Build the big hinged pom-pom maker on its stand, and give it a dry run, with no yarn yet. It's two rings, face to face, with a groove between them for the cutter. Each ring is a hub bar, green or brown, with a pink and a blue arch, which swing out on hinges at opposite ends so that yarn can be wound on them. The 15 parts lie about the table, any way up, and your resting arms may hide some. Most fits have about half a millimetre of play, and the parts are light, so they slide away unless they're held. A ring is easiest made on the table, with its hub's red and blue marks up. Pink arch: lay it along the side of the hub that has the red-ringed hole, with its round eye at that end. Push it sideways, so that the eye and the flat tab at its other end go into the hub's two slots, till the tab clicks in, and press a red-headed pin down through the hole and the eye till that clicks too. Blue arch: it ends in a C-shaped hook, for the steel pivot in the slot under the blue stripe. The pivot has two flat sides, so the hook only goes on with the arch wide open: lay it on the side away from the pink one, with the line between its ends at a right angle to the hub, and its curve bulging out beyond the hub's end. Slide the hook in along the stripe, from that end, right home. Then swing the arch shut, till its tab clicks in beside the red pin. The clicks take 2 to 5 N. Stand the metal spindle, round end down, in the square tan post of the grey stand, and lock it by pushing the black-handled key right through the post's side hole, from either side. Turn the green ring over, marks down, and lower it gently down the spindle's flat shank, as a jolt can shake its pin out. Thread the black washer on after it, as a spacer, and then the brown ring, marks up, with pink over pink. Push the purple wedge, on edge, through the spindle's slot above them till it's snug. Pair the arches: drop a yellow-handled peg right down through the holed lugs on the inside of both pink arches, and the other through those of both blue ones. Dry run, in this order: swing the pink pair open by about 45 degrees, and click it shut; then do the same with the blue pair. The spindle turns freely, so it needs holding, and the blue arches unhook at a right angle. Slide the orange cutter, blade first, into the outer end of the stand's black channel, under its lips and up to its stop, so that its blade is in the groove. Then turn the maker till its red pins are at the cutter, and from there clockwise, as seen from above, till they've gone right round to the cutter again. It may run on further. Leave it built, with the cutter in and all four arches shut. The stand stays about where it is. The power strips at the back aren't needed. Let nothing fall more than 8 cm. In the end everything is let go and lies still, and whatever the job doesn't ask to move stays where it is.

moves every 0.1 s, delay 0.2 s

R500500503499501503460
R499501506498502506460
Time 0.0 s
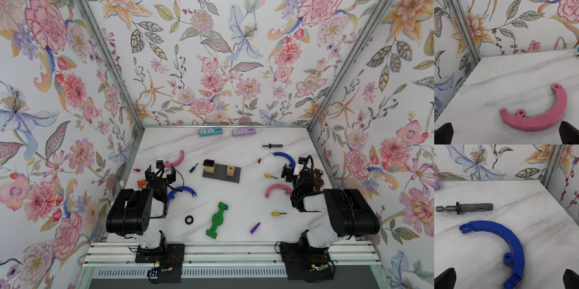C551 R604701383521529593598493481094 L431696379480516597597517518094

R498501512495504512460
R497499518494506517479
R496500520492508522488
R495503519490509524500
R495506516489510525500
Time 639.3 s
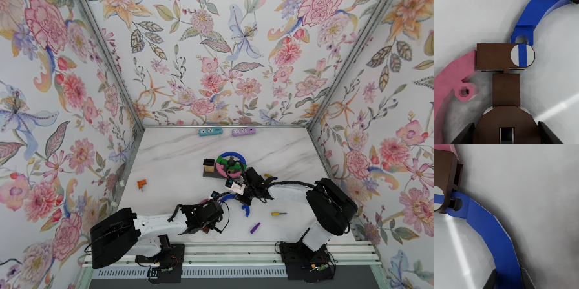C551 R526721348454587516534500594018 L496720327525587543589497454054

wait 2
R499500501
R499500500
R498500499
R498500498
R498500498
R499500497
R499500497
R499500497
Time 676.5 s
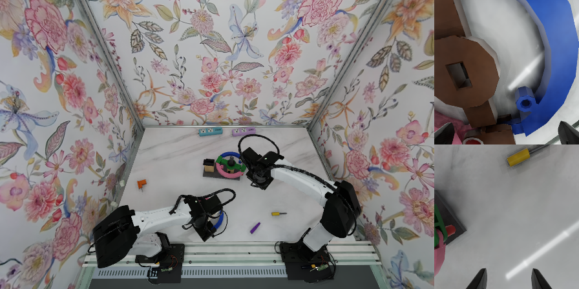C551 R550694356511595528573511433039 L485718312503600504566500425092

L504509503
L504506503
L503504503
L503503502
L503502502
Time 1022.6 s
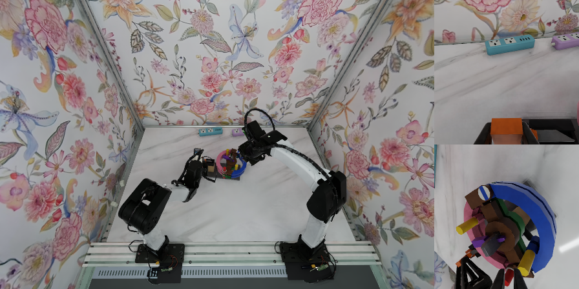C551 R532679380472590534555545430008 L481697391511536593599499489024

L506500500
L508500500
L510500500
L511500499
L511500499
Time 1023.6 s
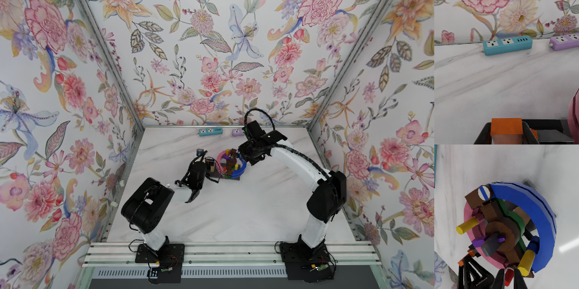C551 R532679380472590534555545430008 L484697390510535593600499490024

L505501500
L505500500
L505500500
L505501500
L505500500
L505500500
L505500500
L505500500
L505500500
L504500500
L503501500
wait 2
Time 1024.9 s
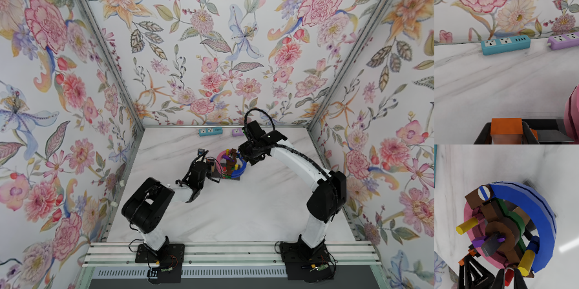C551 R532679380472590534555545430008 L485697390510536593599499490024

hold
L502500500
L504500500
L506500500
L507500500500501500490
L507500500
L506500500500501500490
L506500500
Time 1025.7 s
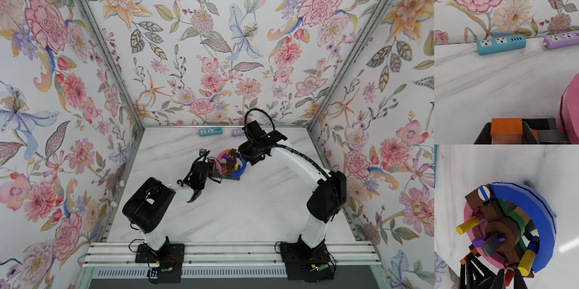C551 R532679380472590534555545430008 L488697390512536593599499488024

L505500500
L504500500500500500490
L505500500
L503500500
L502500500
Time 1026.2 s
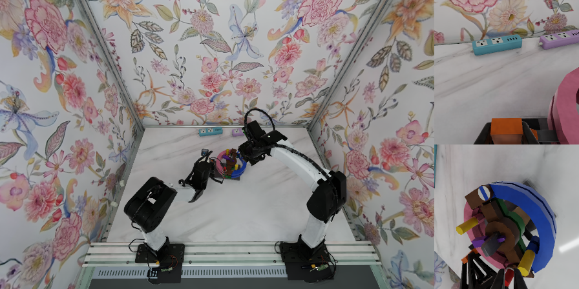C551 R532679380472590534555545430008 L490697389513536592599499487024

hold
hold
L501499500500501499530
L501499500500501499529
L501499500500500500525
hold
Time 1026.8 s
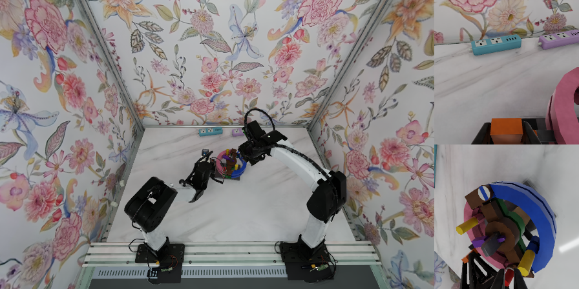C551 R532679380472590534555545430008 L490697389513536592599499487039

hold
L497501501
L496501501
L497501500
L497501501
L497501501
L497502501
L497502501
L497502500
L497501500
L496502500
L496501500
L496501500
L496501500
L496502500
L497497500501500500500
L497493500502500499500
R499503500 L497483500504500498500
R499507501 L497473500506500496500
R499513501 L497463500508500495500
R500518501 L497457500509500494500
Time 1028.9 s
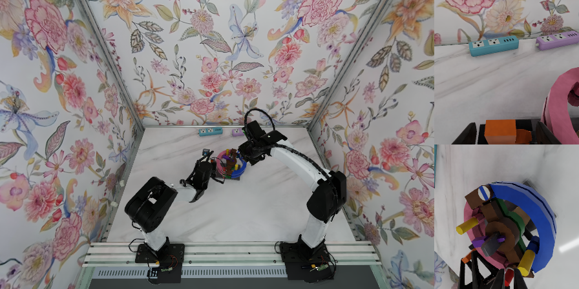C551 R532679380472589534555545430008 L492696389514535593599498486052

R500520501 L496462496507502495500
R499518502 L494468492504505497500
R498516503 L490479482499510501500
R498514503 L485490476495513505500
R498510503 L485503477493512507500
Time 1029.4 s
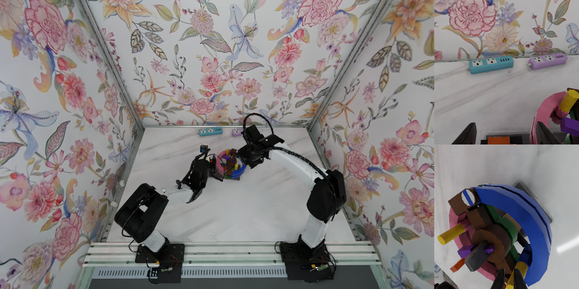C551 R533686379473590533556543429008 L492683388519526595598492483052

R498507503 L488512478491513509500
R498505503 L492518479491513509500
R499505502 L491517479491512508500
R500506501 L491513481493510507500
R500506500 L492511483494509506500
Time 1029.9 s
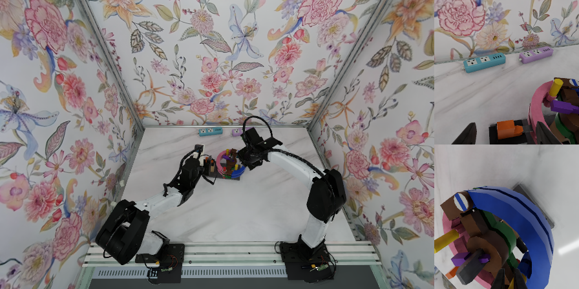C551 R532689380472590534555544429008 L488680382530532590595494470052

R500505500 L493511486496507505500
R500504500 L493511487496506505500
R500502500 L493510487496506505500
R500503500 L491508487496506505500
R500503500 L492506488497505504500
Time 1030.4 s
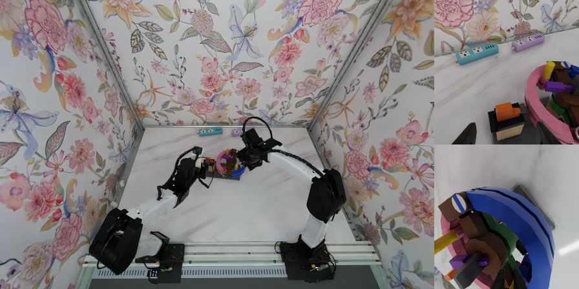C551 R532690380472590534555545430008 L487681378536538585593496462052

R500503500 L493506491498504504500
R500503500 L495507493499503503500
R500503500 L495506494499502503500
R500503500 L494505495
R501503499 L494504496
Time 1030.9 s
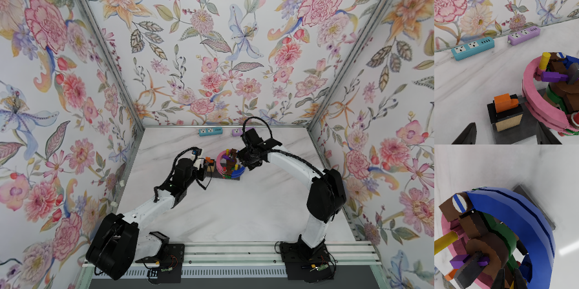C551 R532690380472589534555545430008 L486682376539542582591497459052

R501503499 L494503496
R501503499 L494502497
R500502499 L494502497
L494502497
L494502497
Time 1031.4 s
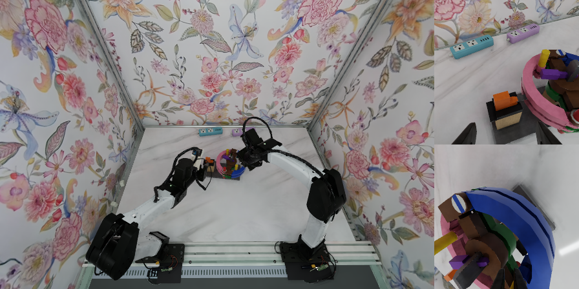C551 R532690380472589534555545430008 L486682376539543581591497458052

L494502497
L494502497
L495502497
L497502497
L499501499
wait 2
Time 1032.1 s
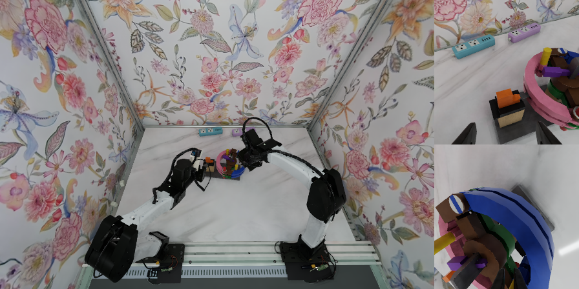C551 R532691380472590534555544430008 L484682375539543582591498458052

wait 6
R497498497
R494496493
R492495490
R490494487
R491494487
R492494488
R493495490
R492496490
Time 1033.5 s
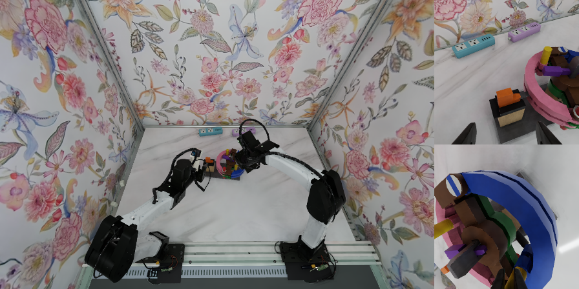C551 R528690377471589534556545430008 L484683375539543582591498458052

R491497491
R490497493
R489498495
R488499498
R487500500
